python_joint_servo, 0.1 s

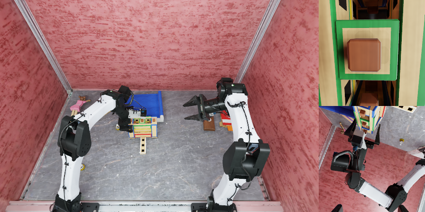R joints -4 102 104 -87 -60 75, 340 -183 289, 11 86 -50, -95 -7 -32, 56. L joints -22 126 110 -66 14 65, 413 93 85, 4 -27 -96, -100 -4 -3, 95. Camera -126 -62 893, 64 0 -77, 0 -100 0
right.servo_j([-0.067, 1.772, 1.822, -1.519, -1.043, 1.312])
right.gripper.move(0.056)
left.servo_j([-0.384, 2.201, 1.921, -1.143, 0.253, 1.127])
left.gripper.move(0.095)

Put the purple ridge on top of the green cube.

right.gripper.move(0.057)
left.servo_j([-0.383, 2.196, 1.917, -1.152, 0.261, 1.128])
left.gripper.move(0.096)
